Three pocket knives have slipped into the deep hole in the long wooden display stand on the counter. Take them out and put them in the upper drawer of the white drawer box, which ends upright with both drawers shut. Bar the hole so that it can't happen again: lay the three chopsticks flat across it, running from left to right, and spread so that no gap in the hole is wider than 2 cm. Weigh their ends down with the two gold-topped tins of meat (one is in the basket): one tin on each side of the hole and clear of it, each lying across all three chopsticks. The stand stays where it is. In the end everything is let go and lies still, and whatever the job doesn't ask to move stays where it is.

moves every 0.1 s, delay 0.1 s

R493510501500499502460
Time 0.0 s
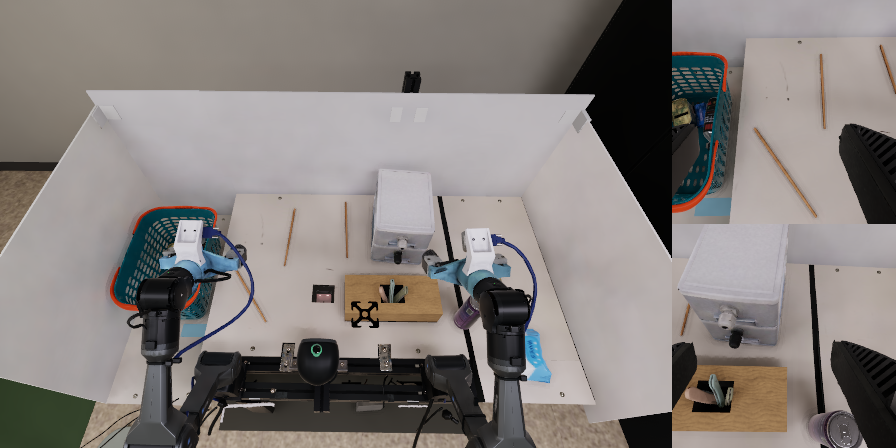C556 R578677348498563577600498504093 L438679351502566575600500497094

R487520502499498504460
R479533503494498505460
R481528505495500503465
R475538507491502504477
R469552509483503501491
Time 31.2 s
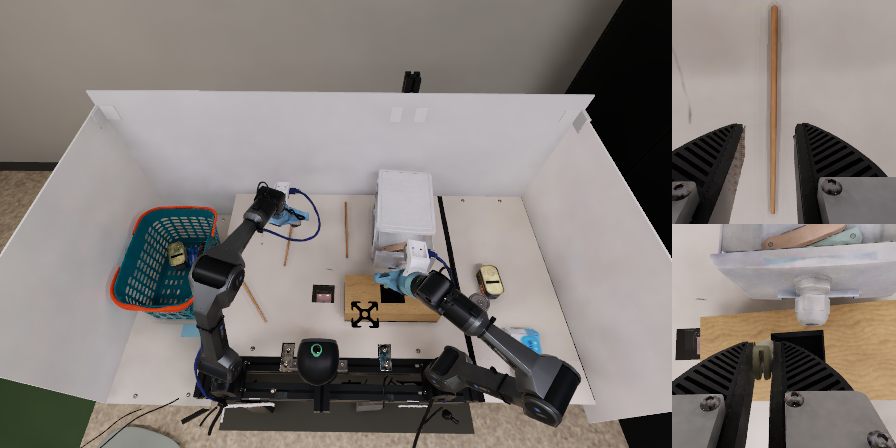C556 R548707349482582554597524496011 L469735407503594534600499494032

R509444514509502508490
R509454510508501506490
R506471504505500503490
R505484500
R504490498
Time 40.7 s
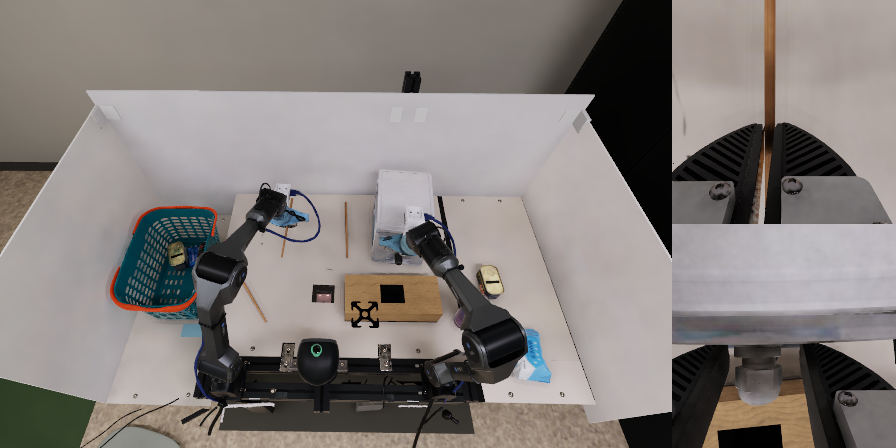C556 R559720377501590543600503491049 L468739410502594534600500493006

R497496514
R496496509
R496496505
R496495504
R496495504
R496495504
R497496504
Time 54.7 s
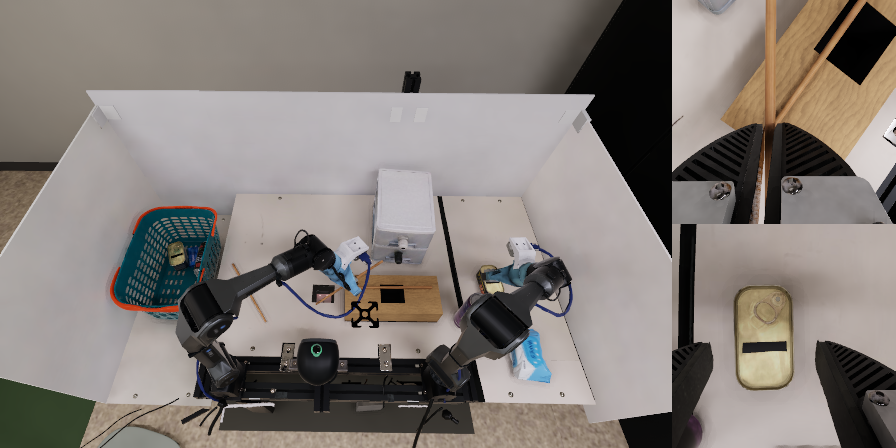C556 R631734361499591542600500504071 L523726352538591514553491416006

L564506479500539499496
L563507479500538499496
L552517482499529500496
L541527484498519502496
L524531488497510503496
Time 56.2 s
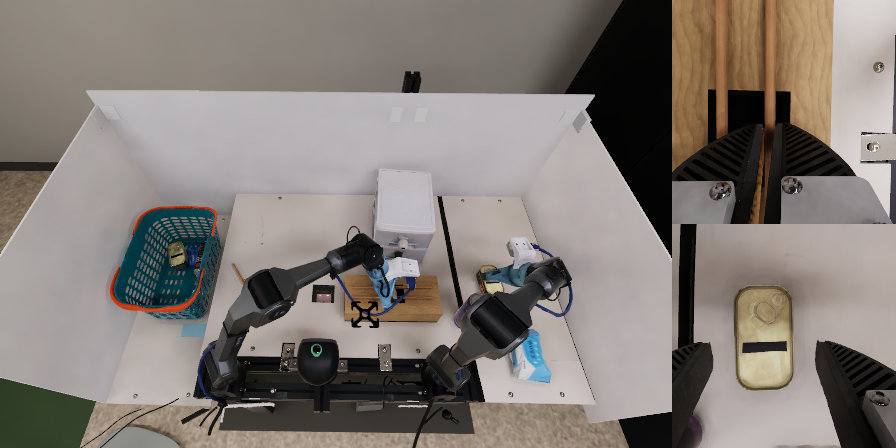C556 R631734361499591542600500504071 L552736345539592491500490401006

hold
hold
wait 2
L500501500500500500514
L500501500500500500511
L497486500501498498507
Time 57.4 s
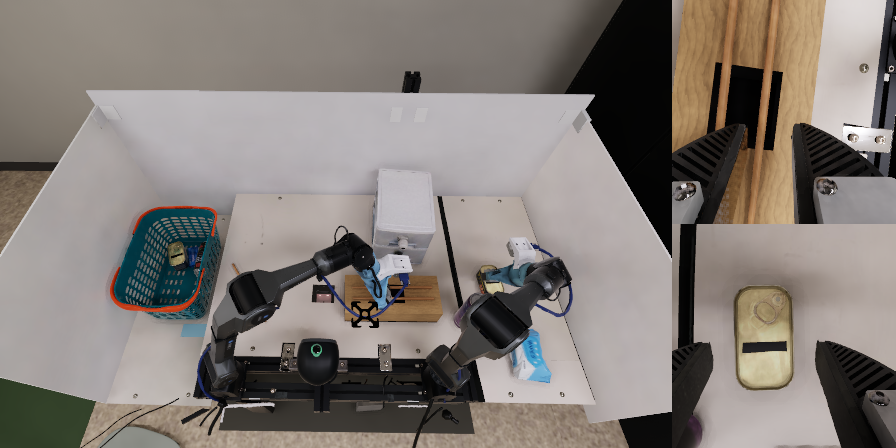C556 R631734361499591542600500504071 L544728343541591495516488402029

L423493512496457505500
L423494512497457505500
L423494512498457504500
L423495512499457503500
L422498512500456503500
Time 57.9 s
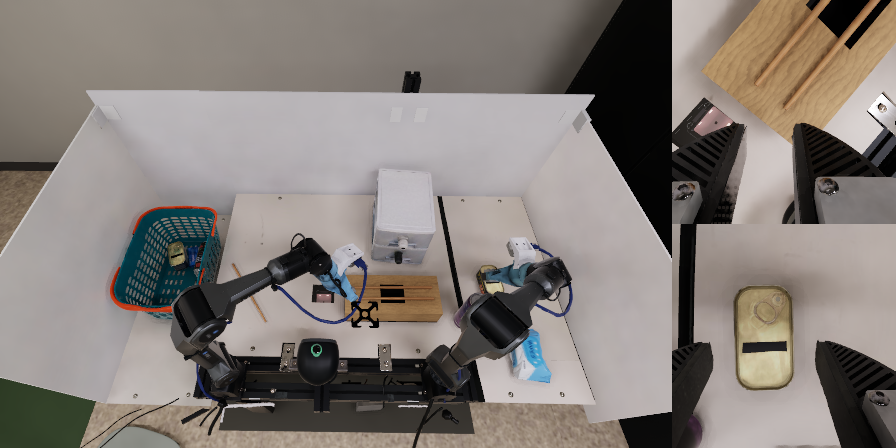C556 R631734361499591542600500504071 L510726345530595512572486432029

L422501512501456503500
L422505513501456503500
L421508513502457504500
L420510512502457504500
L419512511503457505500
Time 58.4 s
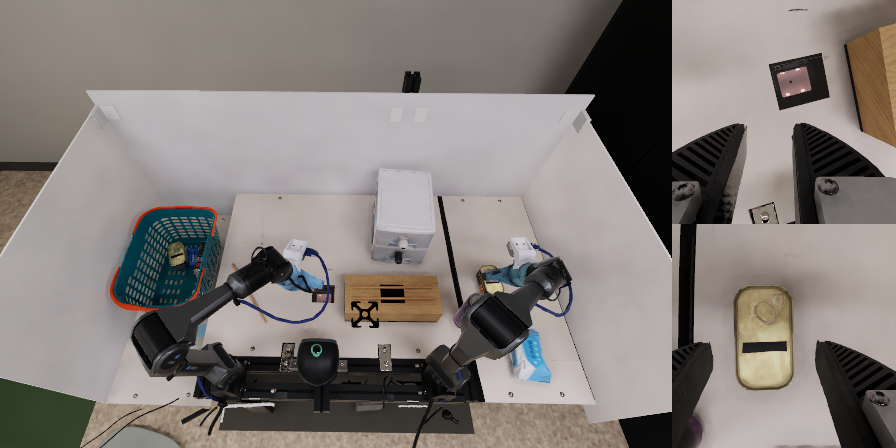C556 R631734361499591542600500504071 L483728349516595525597489479029

L419512510503457506500
L420512509502457506500
L426511508502460506500
L431510507502464507500
L445507504501472506500
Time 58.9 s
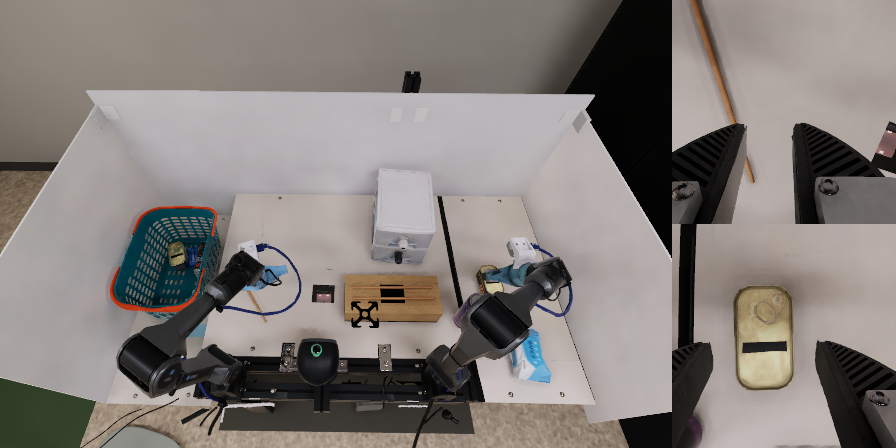C556 R631734361499591542600500504071 L453734353493595530593496536029

L457504503501479505500
L474502501501487504500
L485502499500493503500
L490502499499497502500
L492502498
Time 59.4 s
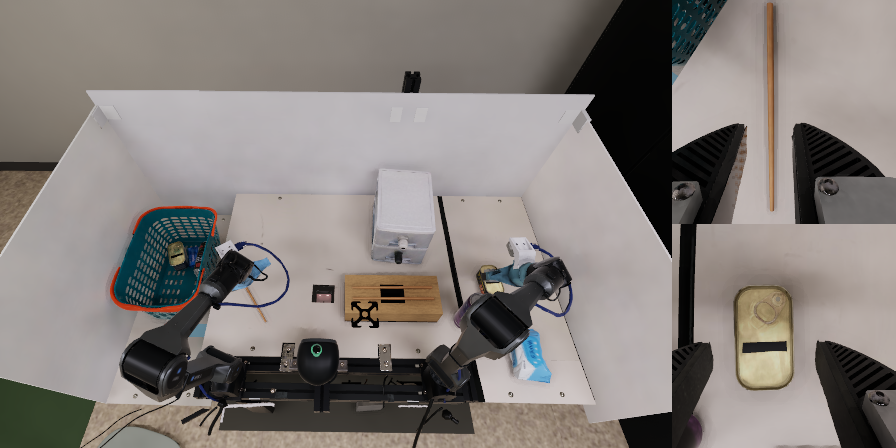C556 R631734361499591542600500504071 L442735355483594529583498556029

L493502498
L495502498
L495502498
L496501498
L497501499
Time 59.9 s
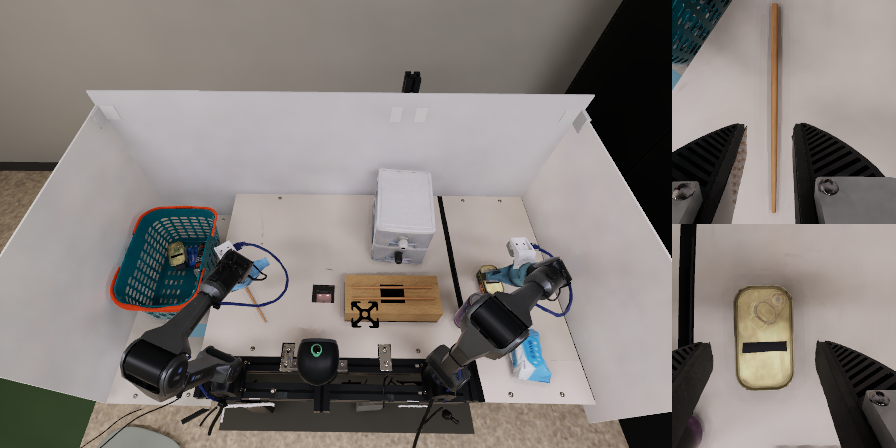C556 R631734361499591542600500504071 L441735355482594528582498557029

L498500499
hold
hold
hold
hold
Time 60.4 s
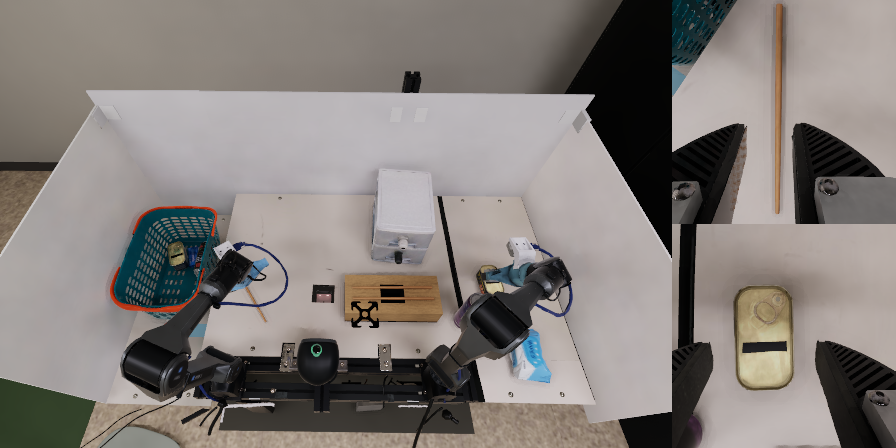C556 R631734361499591542600500504071 L440735354481594527582500557029

L500513502
L499526504
L500539508
L501545511
L503539510503500499500
L503532509504500499500
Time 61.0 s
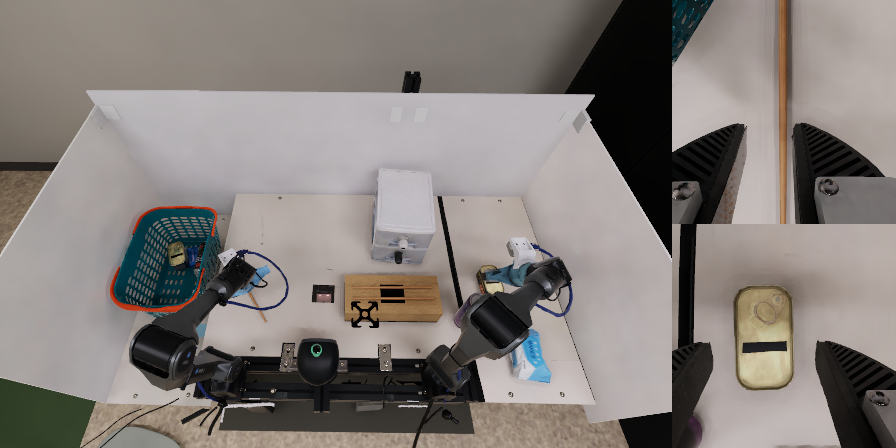C556 R631734361499591542600500504071 L439748355480595525583503556029

L504523507503499498500
L504519506503499498500
L504511505502499498500
L503505504
L502505500
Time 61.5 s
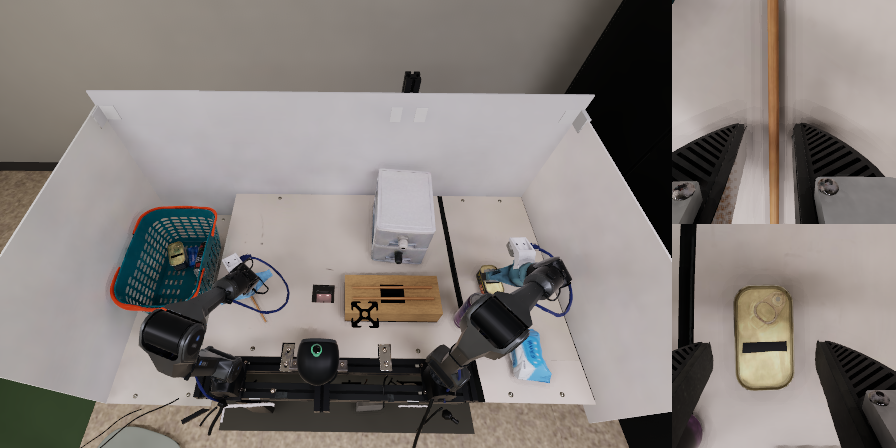C556 R631734361499591542600500504071 L439756357480594528583501556029

L502505499
L502505499
L502505498
L502505498500499499471
L502505498500499499471
L500505496499499500484
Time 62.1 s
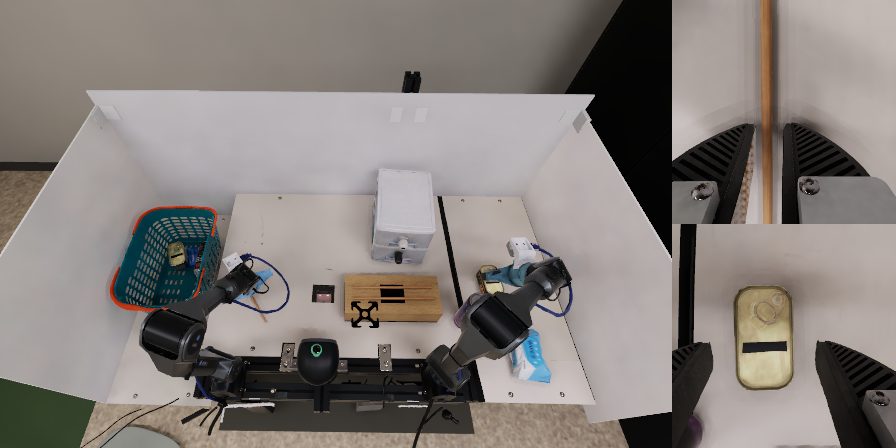C556 R631734361499591542600500504071 L440756358481594530583499556012

L499505494
L498505494
L498504494
L498493494
L498481494
L498466495
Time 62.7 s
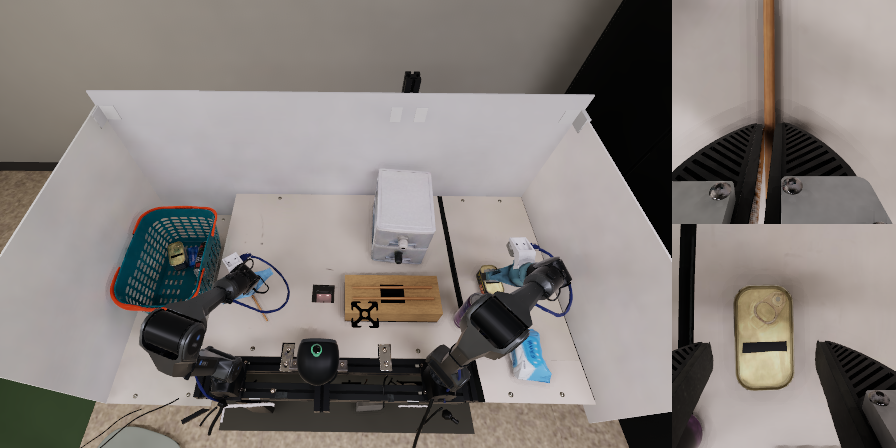C556 R631734361499591542600500504071 L440756358481594529582499557006

L501453499
L504453505503501498496
L504459505503501498496
L504472504503501498496
L504481504503501498496
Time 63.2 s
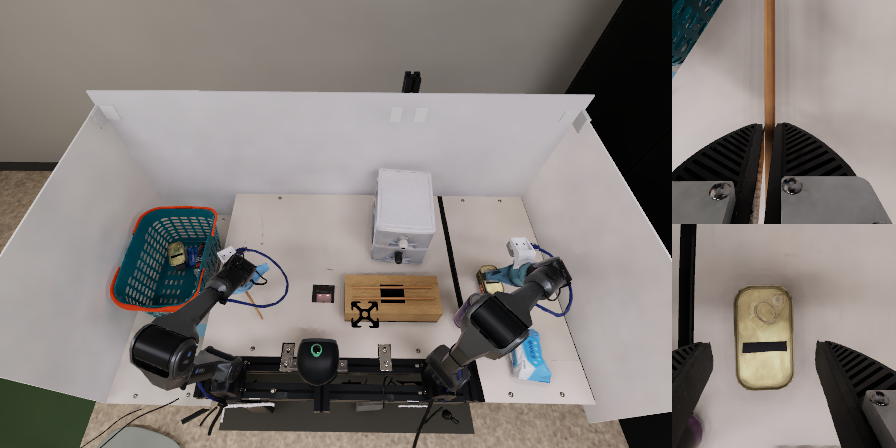C556 R631734361499591542600500504071 L439744355479595525582503557006

L503487505504501498496
L504488506504501498496
L504488506504500498496
L504488506504500498496
L503490505504500499496
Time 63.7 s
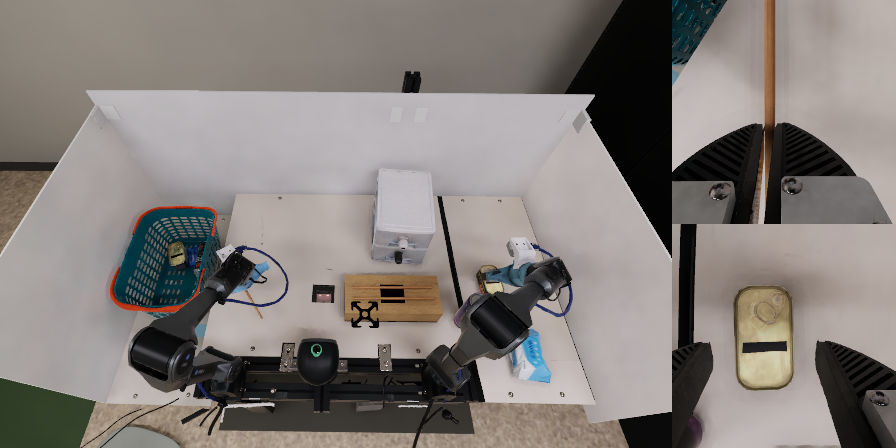C556 R631734361499591542600500504071 L439742356480595525582502557006

L502494503
L501497501
hold
hold
hold
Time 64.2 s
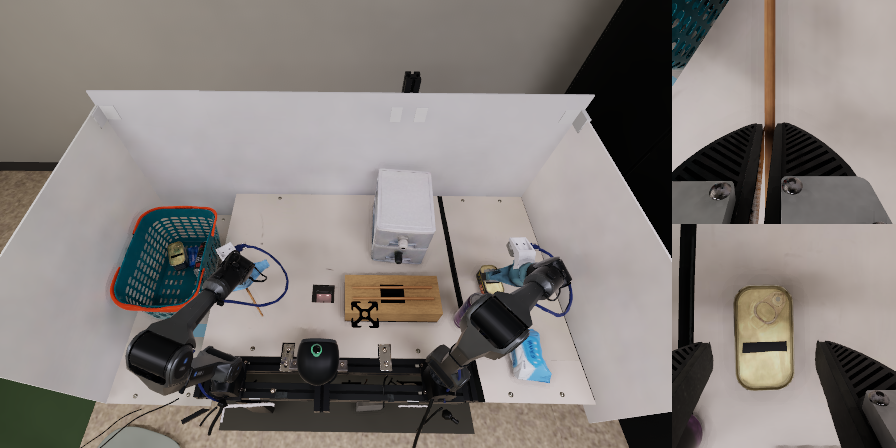C556 R631734361499591542600500504071 L440740356481594528582500557006

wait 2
L514493499500507500496
L530485498500515500496
L552478497500527499496
L567474494499535499496
L574479492499541499496
L575485491498542499496
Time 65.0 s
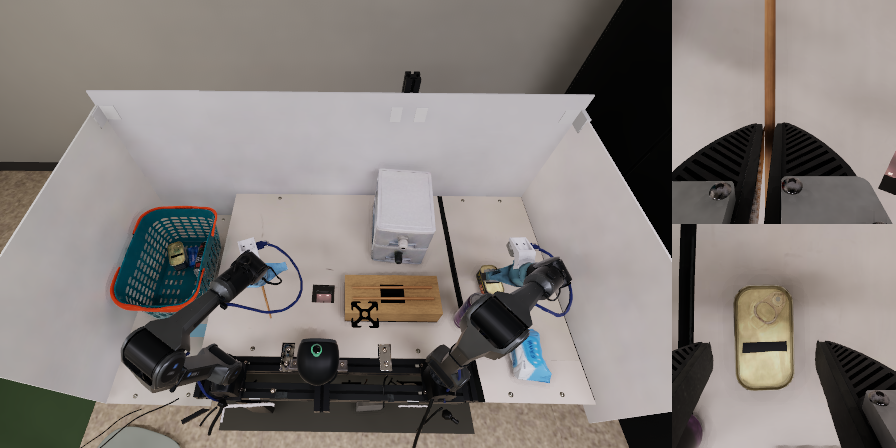C556 R631734361499591542600500504071 L457732356491594534596499529006

L573494490498543500496
L572498490498543501496
L573499491499544501496
L575499493500544500496
L576499494500544500496
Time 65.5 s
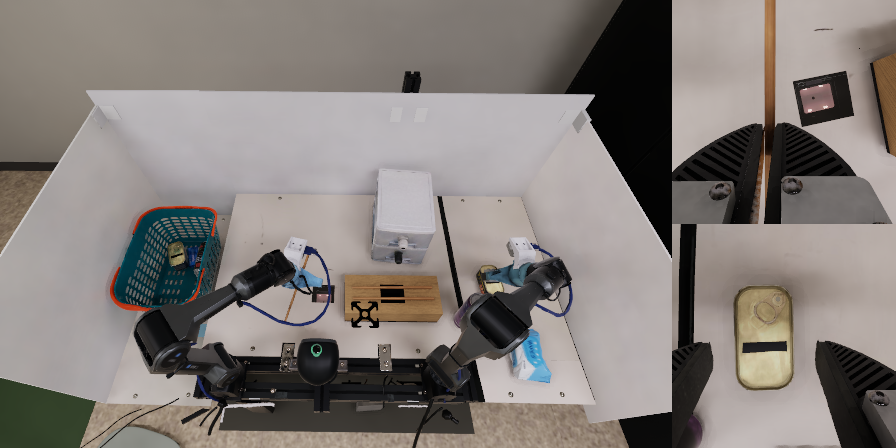C556 R631734361499591542600500504071 L486728353511594532595499470006

L577499494501544500496
L578499494501544500496
L578499494501544499496
L579499494502544498496
L578500493502544498496
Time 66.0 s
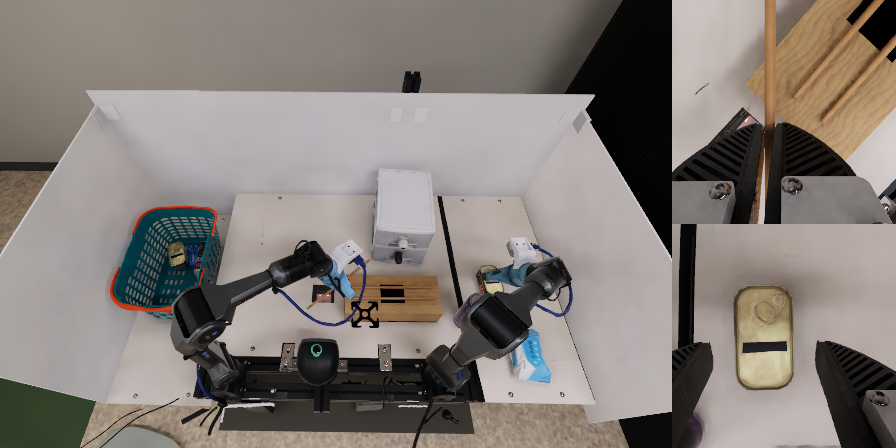C556 R631734361499591542600500504071 L517726352527594521561501420006

L576501491502544498496
L574501491502544498496
L562512491500534500496
L551523491499525503496
L531530492497513504496
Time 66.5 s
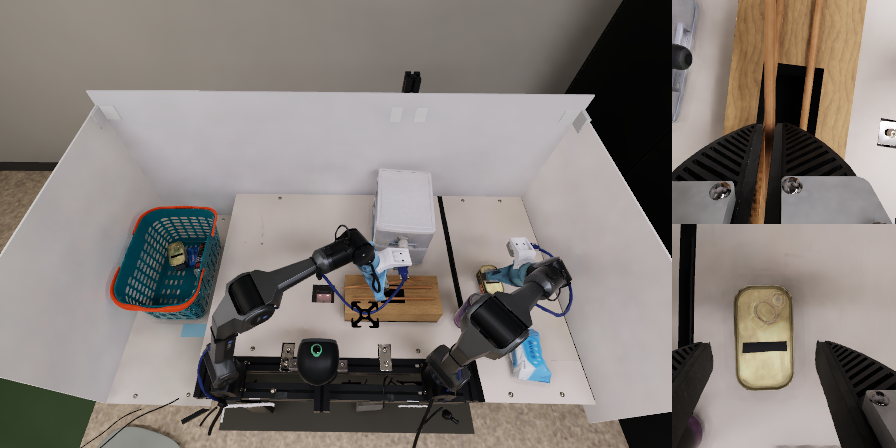C556 R631734361499591542600500504071 L546726350538592506509503400006

L517531493497507504496
L507521495497503502496
L505511497
L504504498
L504503498
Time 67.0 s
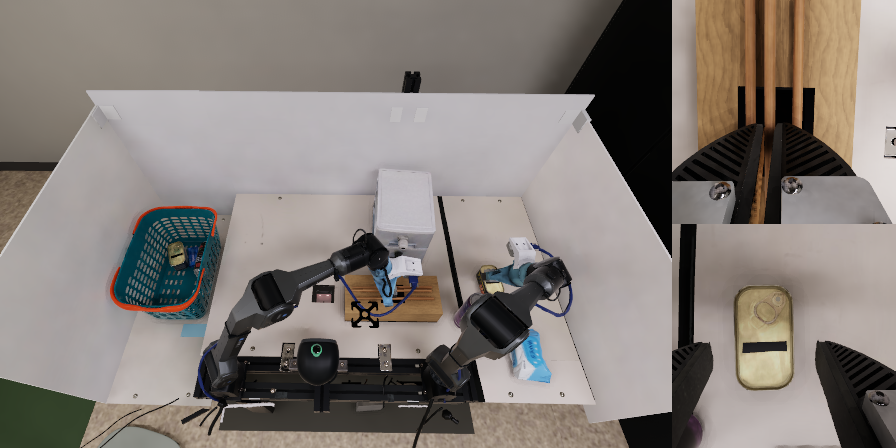C556 R631734361499591542600500504071 L551734349533594501501501400006

L504503498
L504503498
L504503499
L503502500
L502501501
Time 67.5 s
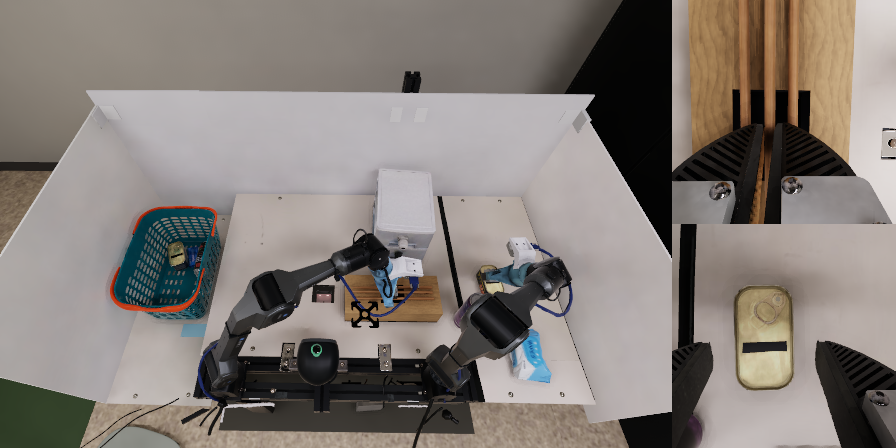C556 R631734361499591542600500504071 L552735348534594500500500400006

hold
hold
hold
hold
L500500501500500500514
L500500501500500500511
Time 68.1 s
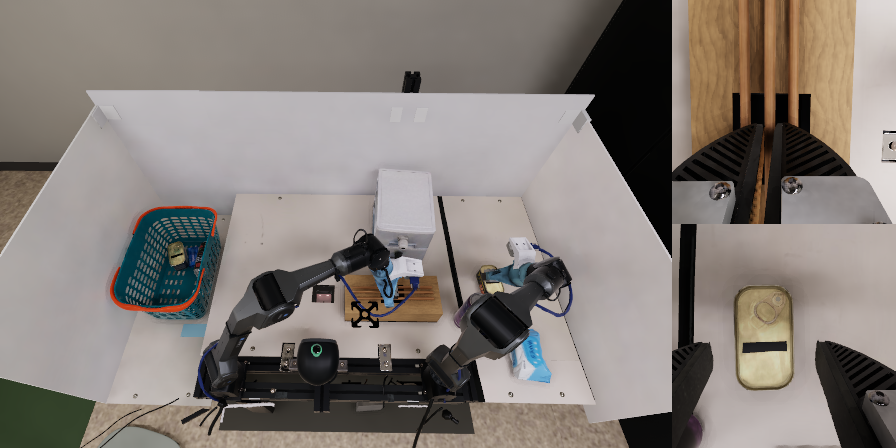C556 R631734361499591542600500504071 L552735348534594500500500400007

R500515502 L498486501501499497507
R499529505 L495471501502497494500
R499539508 L471469504501487495540
R502543511500499500500 L448472508498477496540
R504538511 L428484512495468498540
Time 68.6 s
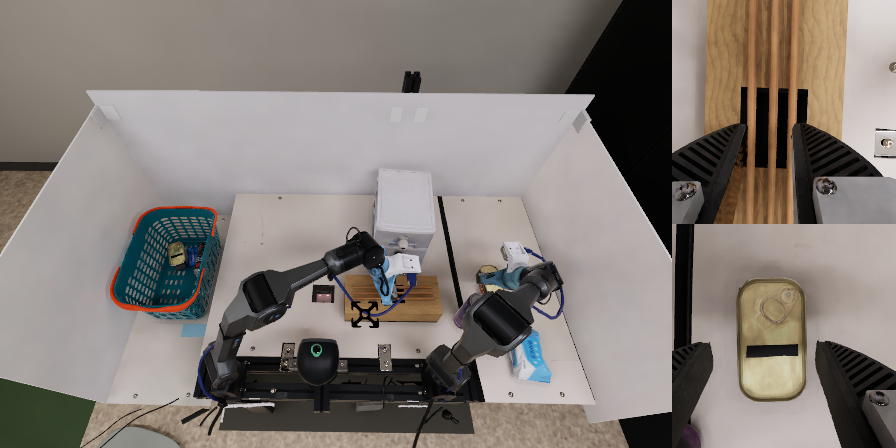C556 R629742361497591541600501504071 L548728348538592503506501400038

R505533510 L420493515494464500521
R505521507 L417496516495462501509
R504511504 L417497515495462501500
R504505502 L417497515496462500500
R503504501 L416497514497462500500
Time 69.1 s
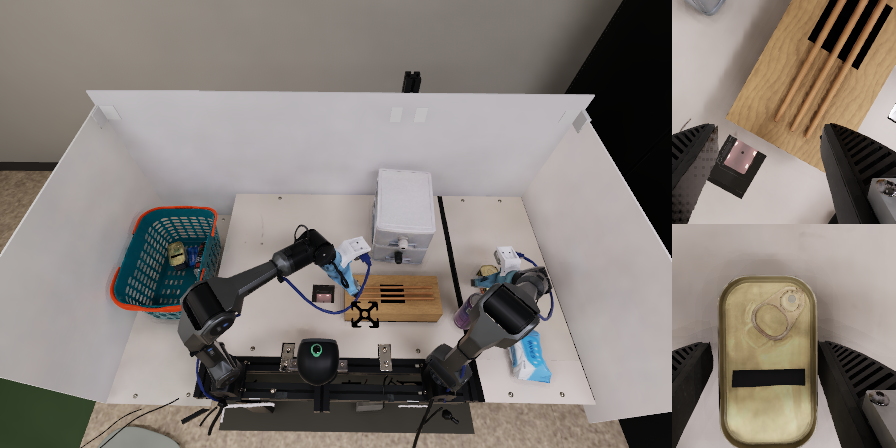C556 R629751364496591541600502505071 L516725353534593514553493415068

R503504501500500499460 L416498514498463501500
R503504501500500499460 L415499514499464502500
R502503501500500499460 L415500514500466502500
R501503500500500499460 L414502513500468503500
R501503500500500499460 L413504513500471505500
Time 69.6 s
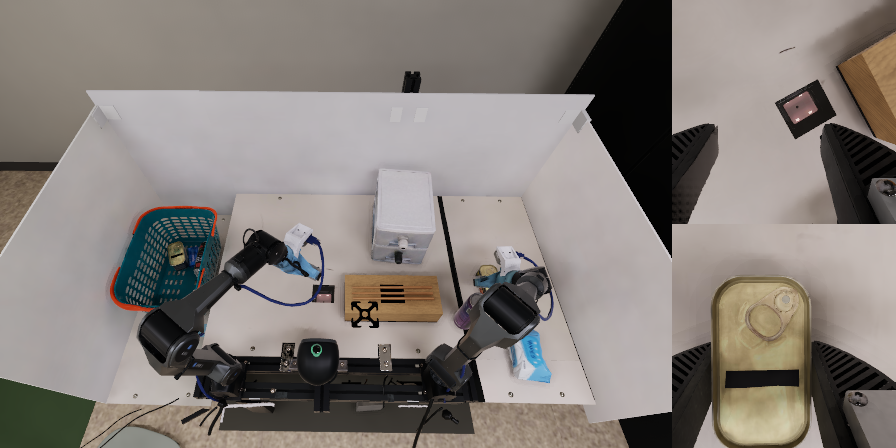C556 R630751364497591541600501505056 L483723360524593527587492452068

R501503500500500499460 L413505512500473506500
R501502499 L414507512500476506500
R501502499 L414508513501478507500
R500492497 L416508514501482508500
R500481496 L418508516501484508500
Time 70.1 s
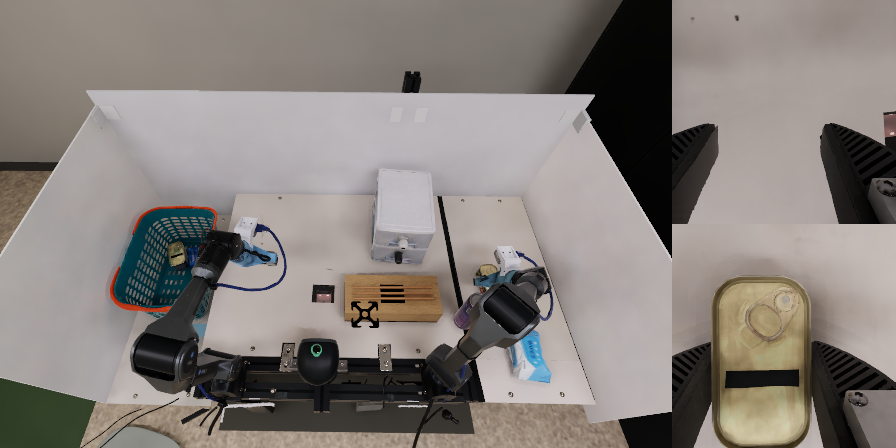C556 R630751365498591542600500505056 L449725368507594534599497489068

R500469496 L417509517500485507500
R500456496 L418510518500485507500
R501453499 L418508520500485506500
R502456500 L419507521500485505500
R503468500 L419507521500485504500
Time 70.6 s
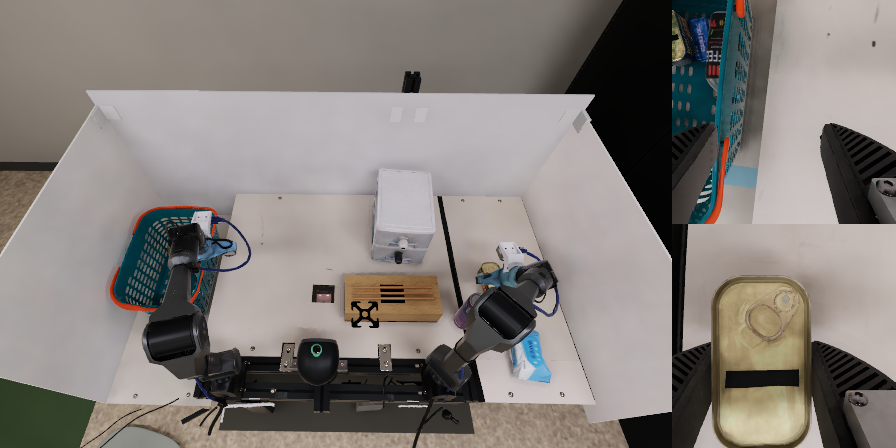C556 R629744363496592540600501507056 L415728375491594534599505513068

R503477500 L420507520500485503500
R503481500 L422511519501486502500
R503482500 L425515519502486502500
R504482501 L436528518504489501500
R504485501 L446540516505492500500
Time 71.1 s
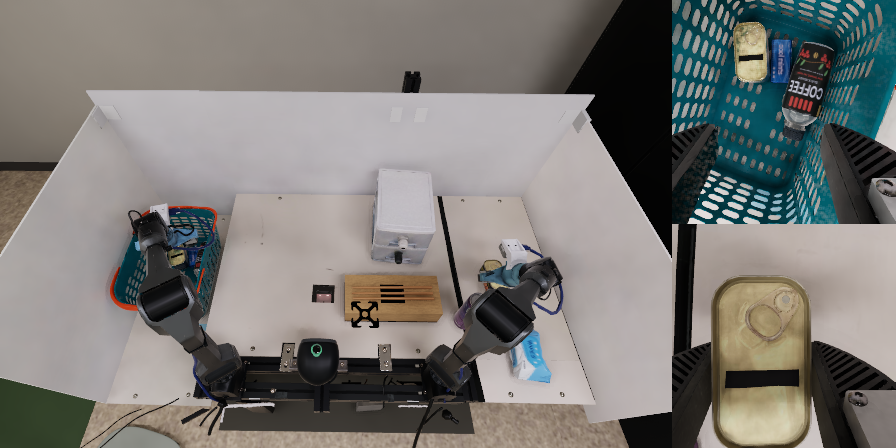C556 R630740363497592540600501506056 L382733384481593532594508534068

R502492501 L462552514507496500500
R500497500 L474558512508498500500
L484560509508500500500
L489561506507501500500
L492549504506501500500
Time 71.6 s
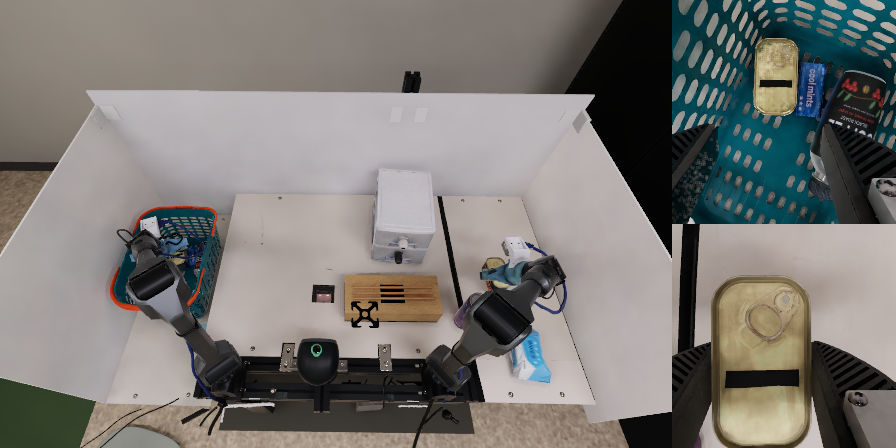C556 R630737363497591541600501506056 L368755389480589541592503539068

L494539503505500500500
L497522501
L499511499
L501504497
L502503496
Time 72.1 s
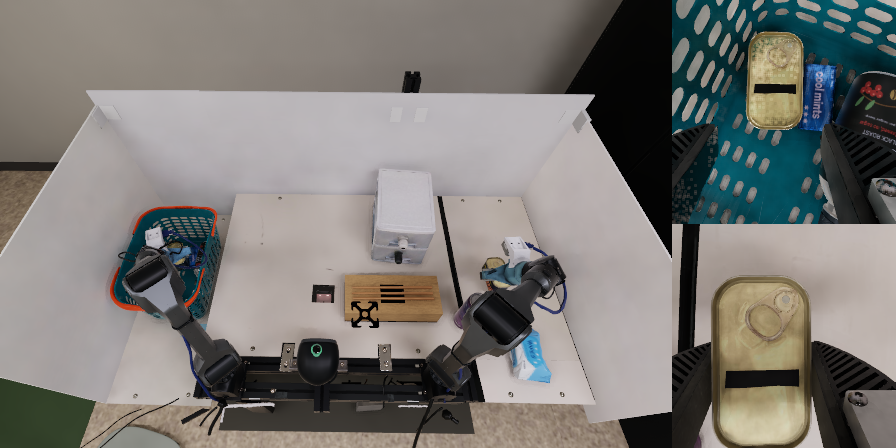C556 R630737363497591541600501506056 L366766391480586546592501539068

L502504496
L502504496
L502503496
L502502497
hold
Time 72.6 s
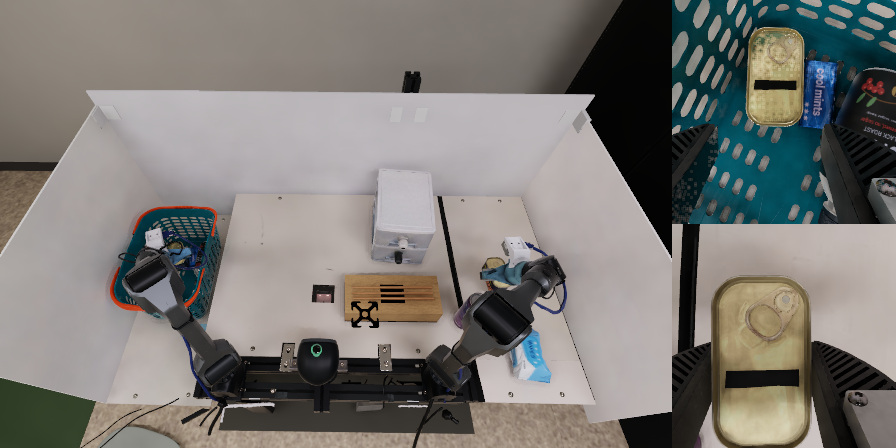C556 R630737363497591541600500506056 L367767390480587546592501539068

hold
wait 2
R492488501 L497510506
R484476502 L494521512501501500500
R469459503 L492530517
R456449504 L492532520501502500500
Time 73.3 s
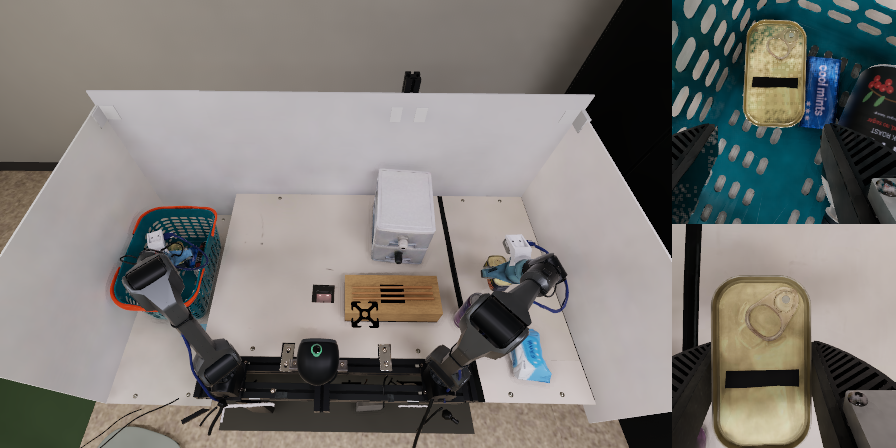C556 R629732363499591542600499504056 L366772391481587545592500539068

R441454500499501501490 L492527520
R433463496 L493523518
R427478491498503502490 L495519517
R425490488498503502490 L496517516
R424503482498504503490 L498510513
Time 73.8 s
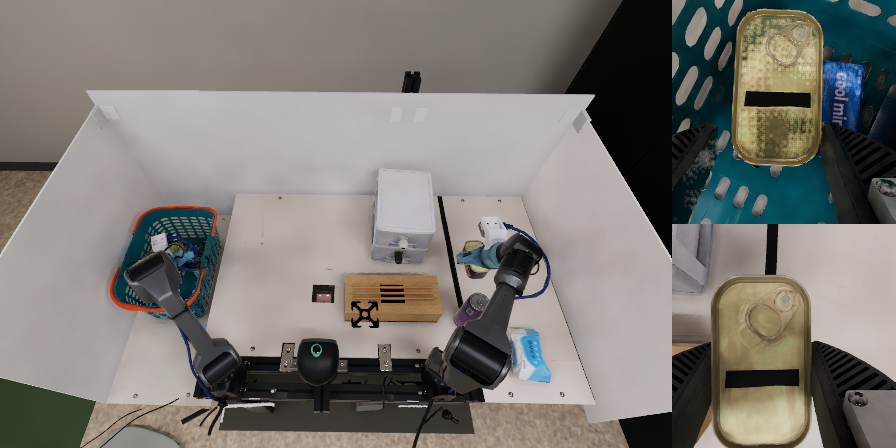C556 R604714364500591542600498504056 L363784396481587546592500539068

R426511477498504503490 L500504509
R436523470499503502490 L501500507
R446532465 L501498506
R465539475 L501498506501502500460
R479541486 L501499506501502500460
